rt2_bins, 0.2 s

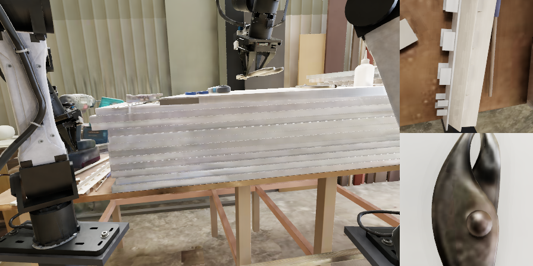R 323 -68 295, 34 17 -93, 45 -89 0, 33. L 203 419 121, 15 -24 -96, 19 -95 26, 13. Camera -305 11 253, 97 12 -20, 11 -99 -5

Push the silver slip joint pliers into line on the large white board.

0 139 112 128 130 127 109 255 128 128 128 128 128 128 218
